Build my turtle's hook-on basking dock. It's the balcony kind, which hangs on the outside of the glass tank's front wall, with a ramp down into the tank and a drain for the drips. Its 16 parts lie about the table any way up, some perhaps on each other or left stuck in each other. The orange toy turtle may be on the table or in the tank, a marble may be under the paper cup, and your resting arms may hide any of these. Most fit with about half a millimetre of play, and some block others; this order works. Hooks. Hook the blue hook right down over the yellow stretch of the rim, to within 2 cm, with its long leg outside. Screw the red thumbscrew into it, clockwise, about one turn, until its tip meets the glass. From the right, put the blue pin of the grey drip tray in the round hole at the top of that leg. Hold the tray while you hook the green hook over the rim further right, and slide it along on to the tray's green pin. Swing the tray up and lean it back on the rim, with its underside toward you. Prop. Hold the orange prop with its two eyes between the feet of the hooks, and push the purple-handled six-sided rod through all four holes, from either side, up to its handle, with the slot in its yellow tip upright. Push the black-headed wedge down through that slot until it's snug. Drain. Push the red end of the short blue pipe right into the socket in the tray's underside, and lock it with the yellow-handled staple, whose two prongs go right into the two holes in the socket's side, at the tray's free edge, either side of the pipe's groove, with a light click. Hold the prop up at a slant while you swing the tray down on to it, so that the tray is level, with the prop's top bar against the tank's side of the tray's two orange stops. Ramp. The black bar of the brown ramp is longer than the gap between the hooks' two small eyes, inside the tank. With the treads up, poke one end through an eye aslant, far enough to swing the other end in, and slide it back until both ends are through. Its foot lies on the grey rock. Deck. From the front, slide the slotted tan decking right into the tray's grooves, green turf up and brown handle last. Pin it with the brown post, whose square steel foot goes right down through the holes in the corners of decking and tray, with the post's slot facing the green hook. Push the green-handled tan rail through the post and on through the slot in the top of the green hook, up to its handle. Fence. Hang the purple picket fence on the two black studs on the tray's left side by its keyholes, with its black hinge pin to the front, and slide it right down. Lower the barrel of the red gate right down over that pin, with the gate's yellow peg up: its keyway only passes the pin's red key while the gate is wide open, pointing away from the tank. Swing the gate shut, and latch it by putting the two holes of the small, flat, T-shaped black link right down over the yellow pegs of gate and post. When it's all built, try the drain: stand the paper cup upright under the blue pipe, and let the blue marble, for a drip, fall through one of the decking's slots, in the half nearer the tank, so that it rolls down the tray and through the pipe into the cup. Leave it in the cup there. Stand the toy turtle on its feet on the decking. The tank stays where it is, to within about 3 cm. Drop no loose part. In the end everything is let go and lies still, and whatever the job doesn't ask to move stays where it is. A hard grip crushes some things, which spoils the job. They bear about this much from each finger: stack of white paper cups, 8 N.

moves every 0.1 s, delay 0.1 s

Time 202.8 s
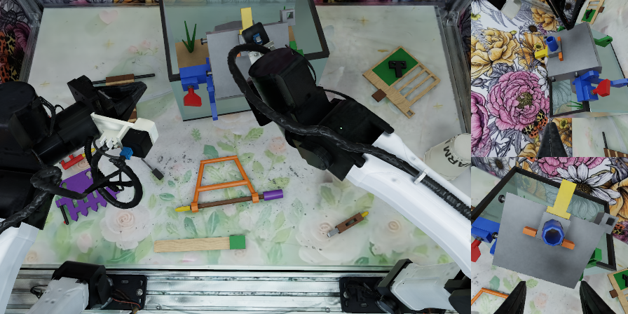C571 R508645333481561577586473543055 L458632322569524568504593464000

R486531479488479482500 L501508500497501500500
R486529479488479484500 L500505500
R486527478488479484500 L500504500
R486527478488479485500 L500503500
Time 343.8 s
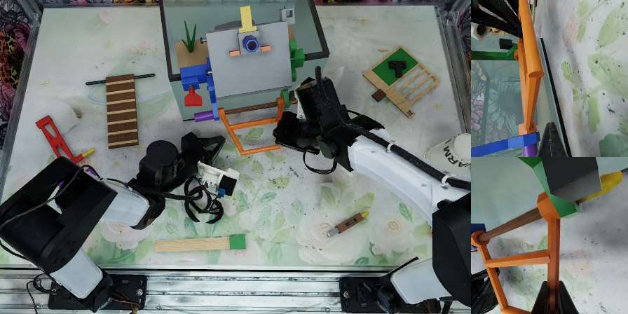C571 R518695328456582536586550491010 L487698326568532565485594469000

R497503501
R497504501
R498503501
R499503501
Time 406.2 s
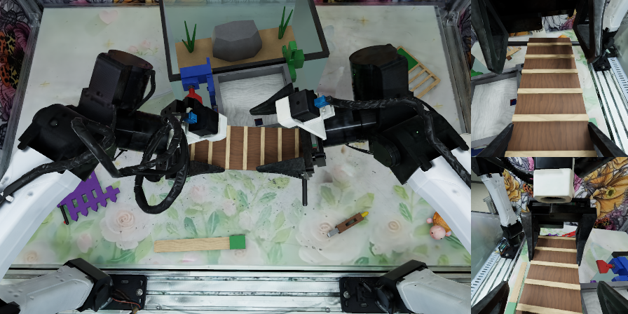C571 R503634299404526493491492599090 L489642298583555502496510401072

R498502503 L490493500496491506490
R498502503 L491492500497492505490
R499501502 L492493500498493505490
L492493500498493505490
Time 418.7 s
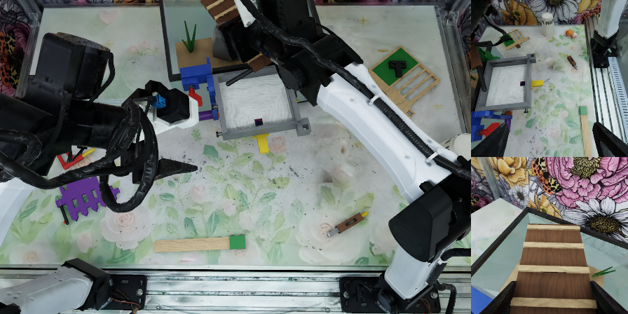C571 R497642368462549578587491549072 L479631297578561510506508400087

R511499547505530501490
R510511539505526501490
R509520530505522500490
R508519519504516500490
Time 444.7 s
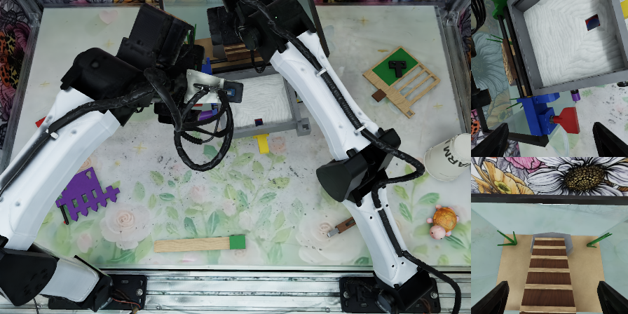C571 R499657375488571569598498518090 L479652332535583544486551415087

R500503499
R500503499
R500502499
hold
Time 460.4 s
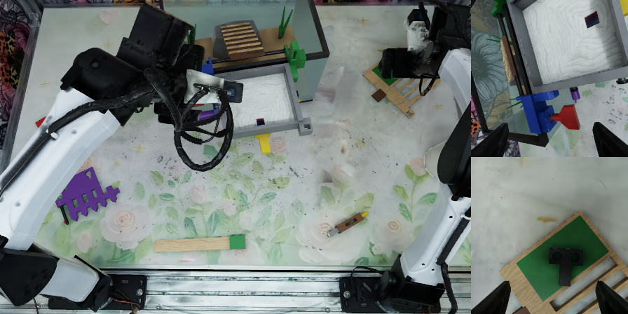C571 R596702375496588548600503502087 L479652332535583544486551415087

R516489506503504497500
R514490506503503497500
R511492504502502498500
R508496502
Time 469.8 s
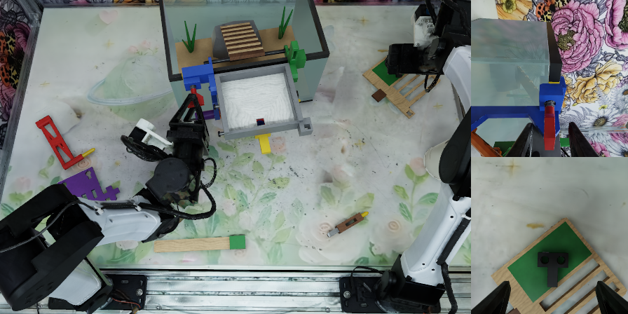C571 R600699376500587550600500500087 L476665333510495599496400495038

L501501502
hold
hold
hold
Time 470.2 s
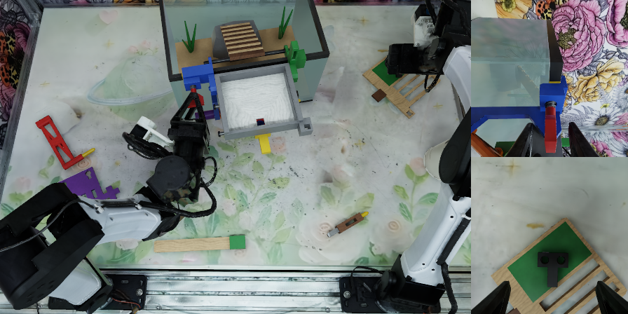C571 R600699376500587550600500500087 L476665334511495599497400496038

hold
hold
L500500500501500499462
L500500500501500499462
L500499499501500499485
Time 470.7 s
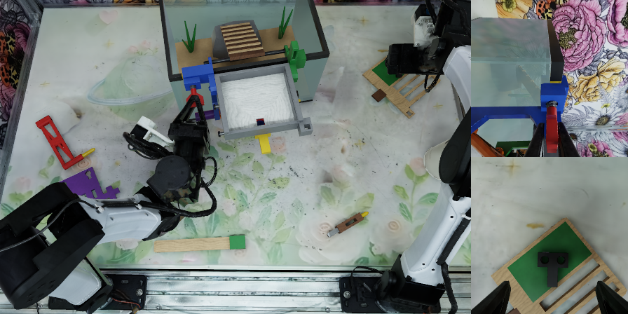C571 R600699376500587550600500500087 L477665334511495599497400496008

L499500499500500500492
L499500499500500500492
L500500499500500500492
L500500499
L499500499
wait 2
L499500500499500506492
L499500500498500513492
L499500500496499519492
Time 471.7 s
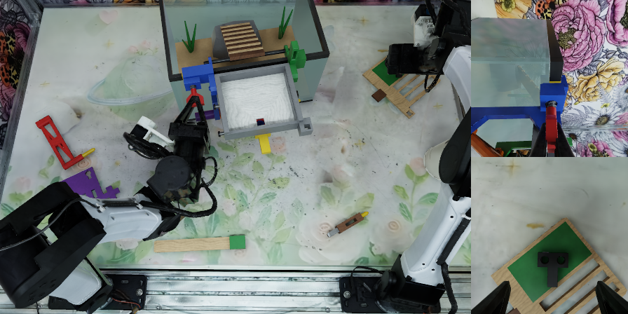C571 R600699376500587550600500500087 L476665334511496599500400496008

L499500500495499522492
L499500500495499524492
L499500500495499525492
L499500500495499527492
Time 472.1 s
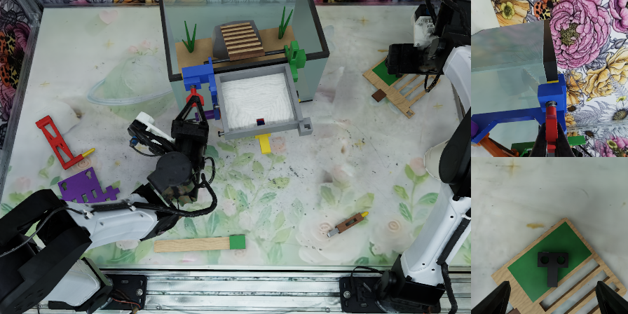C571 R600699376500587550600500500087 L476665334511501599518402499008

L499501500495499528492
L499501500495499529492
L499501500495500530492
L499500500496500525492
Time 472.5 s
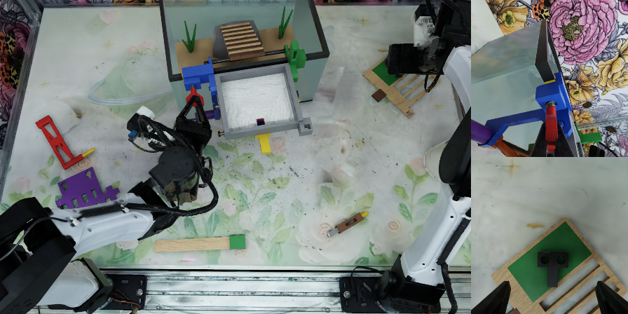C571 R600699376500587550600500500087 L476665334510507599537407503008

L499501500498500519492
L499501500499500514492
L499500500499500512492
L499500500499500511492
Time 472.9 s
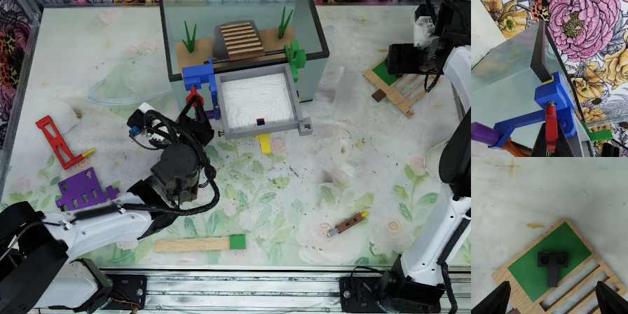C571 R600699376500587550600500500087 L476665334510509599544410504008

L499500500499500510492
L499501500499500509492
L499500500500500507492
L499500500500499506492
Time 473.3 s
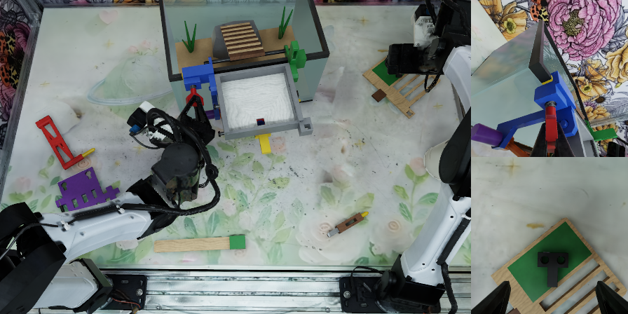C571 R600699376500587550600500500087 L476665334510510599549413504008

L500500500500499504516
L499500500500499503516
L499502500500499500513
L499500500500499494500
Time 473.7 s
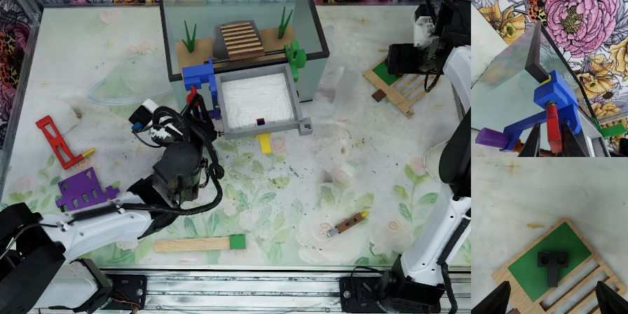C571 R600699376500587550600500500087 L476666334509511599558419504023

L500498500501499492500
L500499500501499491500
L500498493501499492500
L499498487501499493500
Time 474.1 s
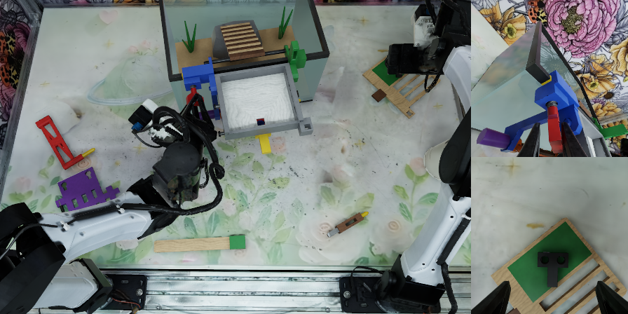C571 R600699376500587550600500500087 L476665334508511599555417504023

L498499487500500495500
L497497486500500496500
L497496487500499497500
L498499486
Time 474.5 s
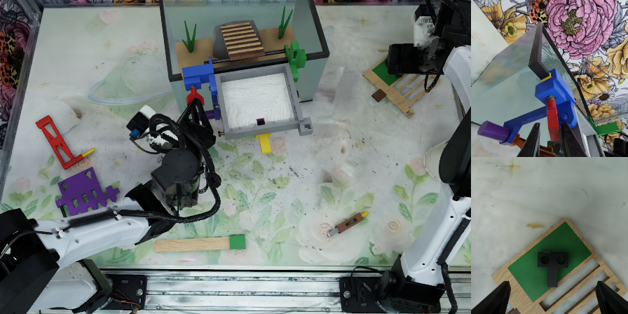C571 R600699376500587550600500500087 L476664330509510599552415504023

L498502487
L496503488
L496503488
L496502488
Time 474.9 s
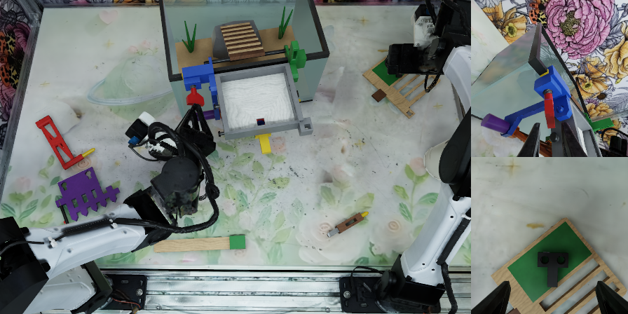C571 R600699376500587550600500500087 L476664326508510599552415504023

L497502490
L497503493
L497504496
L498504497
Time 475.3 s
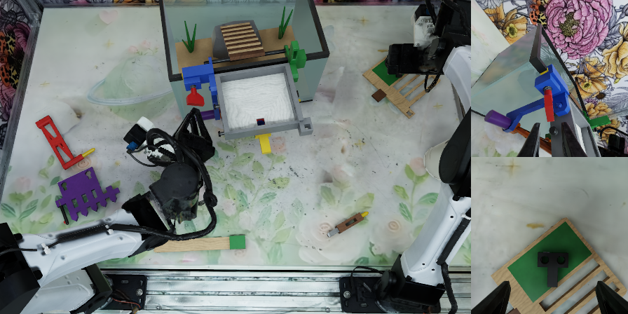C571 R600699376500587550600500500087 L476663325508510599552415504023

L498504497
L498503497
L499502498
hold
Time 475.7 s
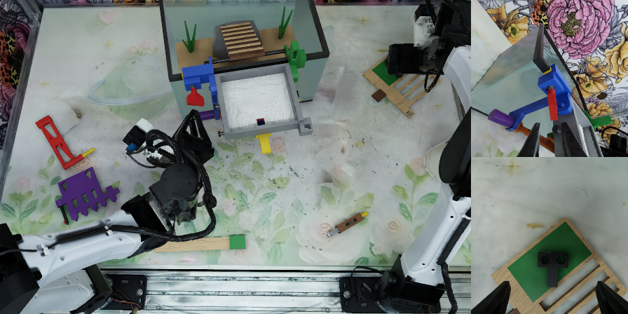C571 R600699376500587550600500500087 L475664324508510599552415505023

hold
hold
hold
hold
R500508505501501500484
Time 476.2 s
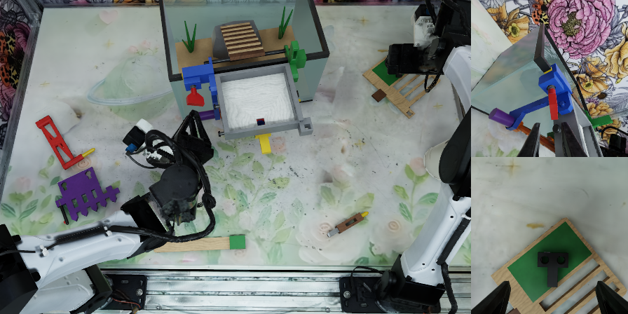C571 R600699376500587550600500500087 L475664324508511599552415505023

R500515508501501500484
R501520511501502500491
R501517509
R502512510
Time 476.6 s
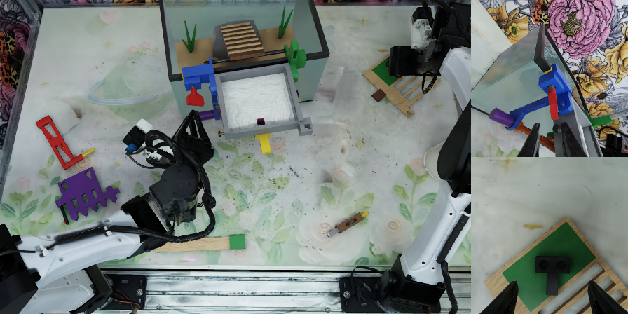C571 R600705377500587549600500499071 L475664324508511599552415505023

R501506511503502500500
R501505512503502500500
R501505512503502500500
R501501511503502500500
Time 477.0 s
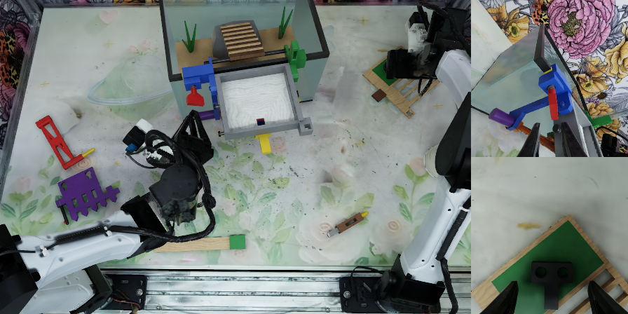C571 R601709378500588548600500499071 L475664324508511599552415505023

R501499513504502500500
R500498514504501500500
R500501514504501500500
R500501512503501500500
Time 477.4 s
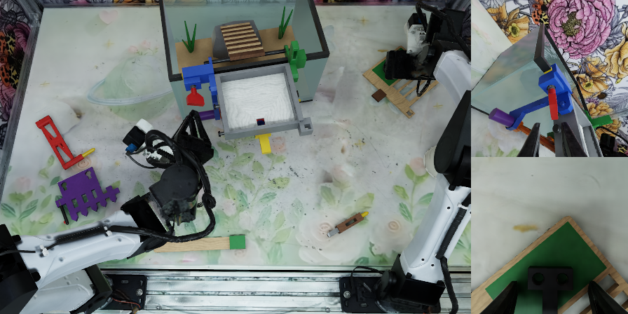C571 R601710379501587549600500498071 L475664324508511599552415505023

R499501509
R499501508
R499501507
R499501507
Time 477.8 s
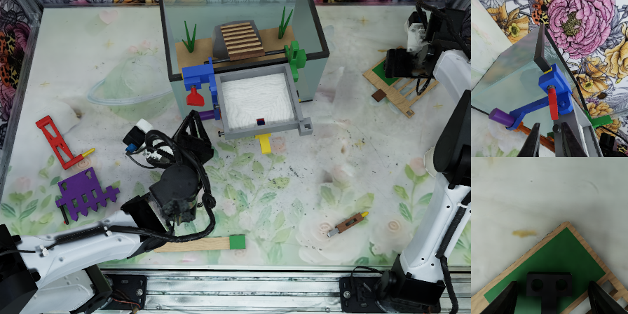C571 R601710380501587550600500499071 L475664324508511599552415505023

R499501506
R498501505
R498501503
R498501501
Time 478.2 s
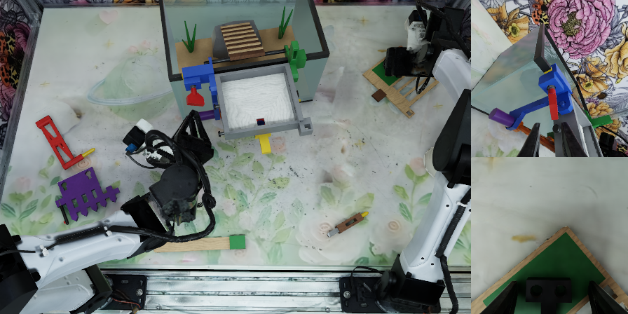C571 R601710382502586551600500498071 L475664324508511599552415505023

hold
hold
hold
hold
R499501499500500500460
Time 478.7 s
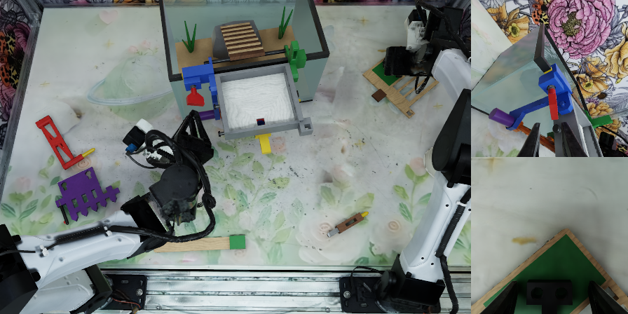C571 R601710382502586551600500497071 L475664324508511599552415505023

R499501499500500500460
R500501498499500500460
R501502498499500500460
R501502498499500500460
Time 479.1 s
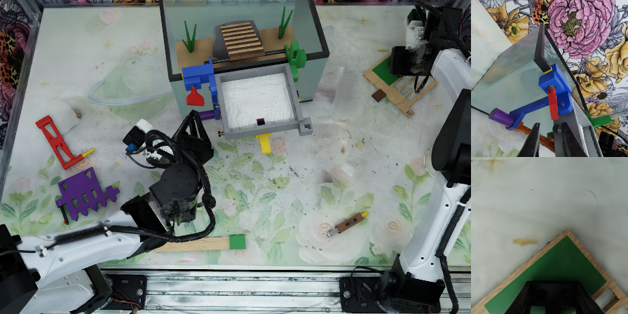C571 R601710382502586552600499497042 L475664324508511599552415505023

R501502498499500500460
R500492498
R500482498
R500467497
R500452498
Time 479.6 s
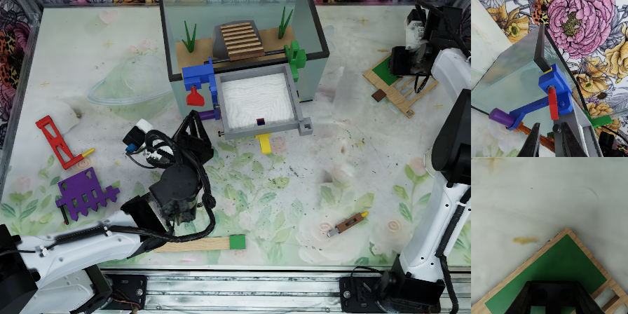C571 R601709381501587549600500497042 L475664324508511599552415505023

R501454502
R501459503504500500490
R501467502505500500490
R501469503505500499490
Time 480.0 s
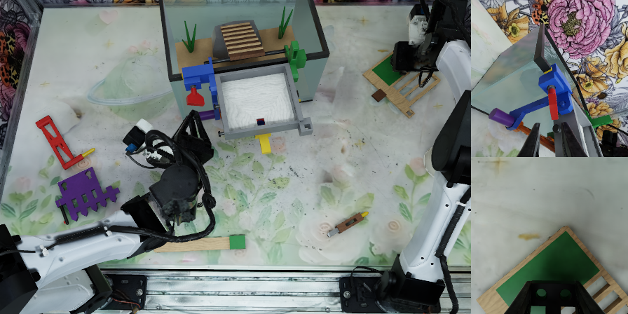C571 R601706380501589546600501497042 L475664324508511599552415505023

R502468505506500499490
R503467506507500499490
R502468507507500499490
R503473507507500499490
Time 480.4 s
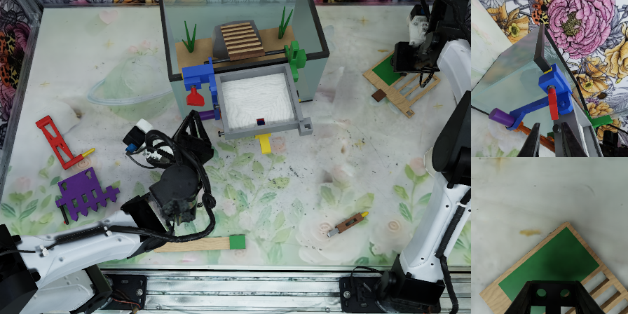C571 R601702380501588547600500497042 L475664324508511599552415505023

R502483505504500499490
R501497502
R501506500
R501508499
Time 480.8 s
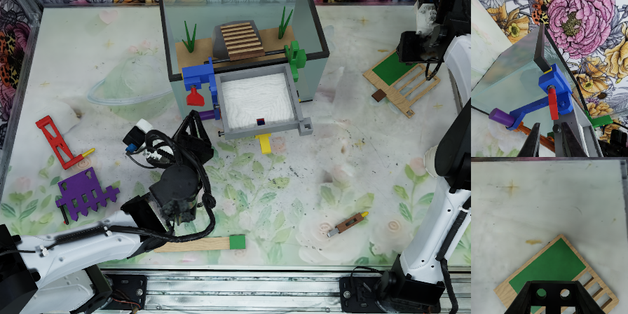C571 R601696382502586552600499497042 L475664324508511599552415505023

R501508499
R500508499
R500508499
R500508499
R500508499
R500508499
R500507499
R500507499
R500504499
hold
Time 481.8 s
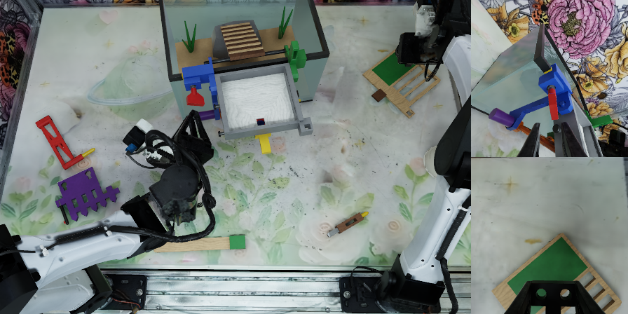C571 R601697382502586551600500497042 L475664324508511599552415505023

hold
hold
R492502486500499500490
R485504473499498500490
R482501465
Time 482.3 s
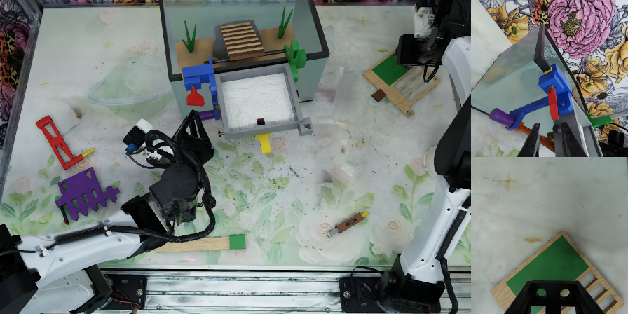C571 R600703377501588547600500497042 L475664324508511599552415505023

R478484468504497499490
R477472475509496499490
R479472477509496499490
R479478475507497499490
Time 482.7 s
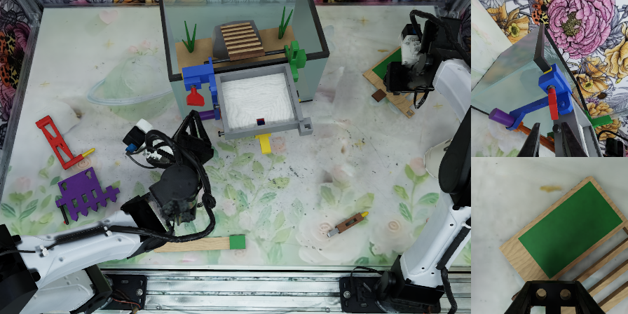C571 R592704364499590544600501501042 L475664324508511599552415505023

R479484473506497499490
R479487471505497499490
R478487470505497499490
R479486470505498500490
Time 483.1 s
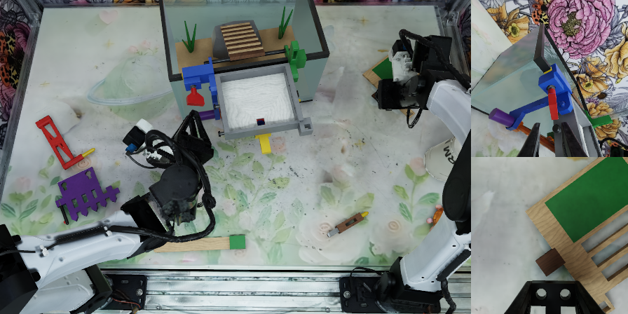C571 R585704353497590543600501505042 L475664324508511599552415505023

R480487471505498500490
R483493476505499500490
R487499482505499500490
R490501488504500500490
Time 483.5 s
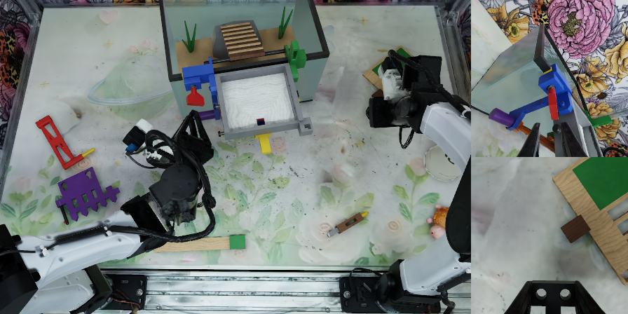C571 R579705343495590543600501509042 L475664324508511599552415505023

R494503495504501499490
R497500502505501499490
R499499505506501500490
R500501504505501500490
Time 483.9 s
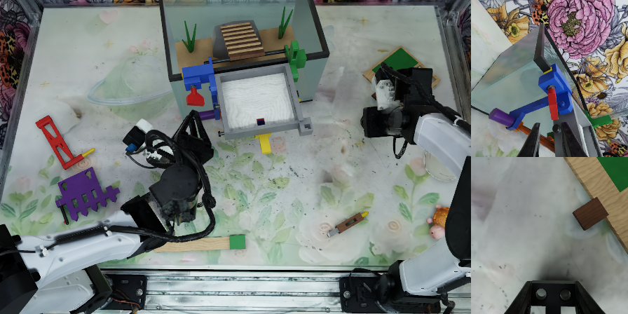C571 R578708341495590544600501509042 L475664324508511599552415505023

R499504502504501500490
R499503501
R499505501
R500507501
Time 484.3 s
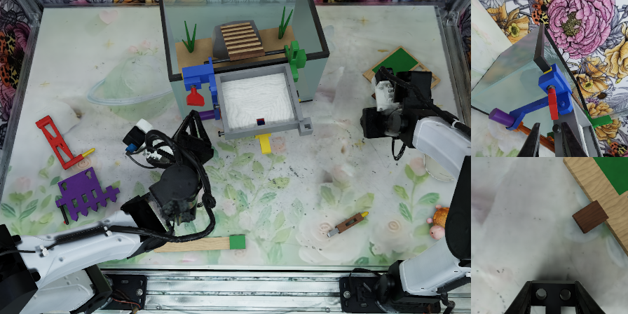C571 R578709342495588546600500509042 L475664324508511599552415505023

R499508500
R499506499
R499502500
hold
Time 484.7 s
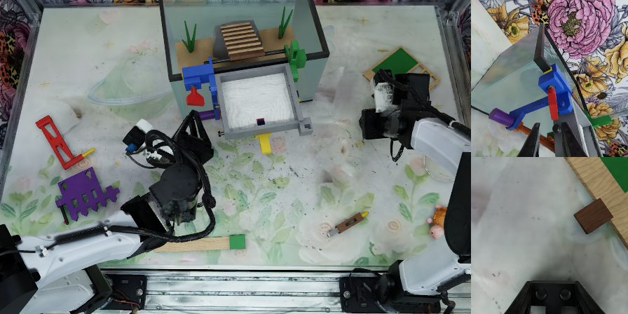C571 R578711342495588546600500509042 L475664324508511599552415505023

hold
hold
hold
hold
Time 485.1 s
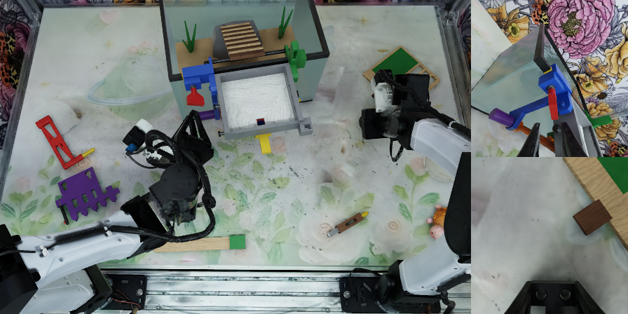C571 R578711342495588547600501508042 L475664324508511599552415505023

hold
R500500498499500500518
R500500498499500500518
R500500498499500500517
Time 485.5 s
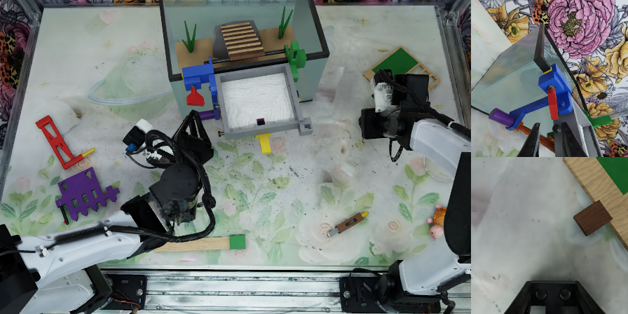C571 R577711342496588548600501508058 L475664324508511599552415505023

hold
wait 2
R501492494
R501485490
R502471483
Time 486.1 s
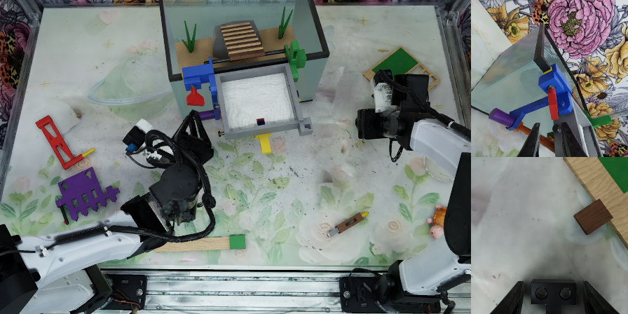C571 R577710341496589546600501508059 L475664324508511599552415505023

R503459479
R503468484
R502483489
R501499494
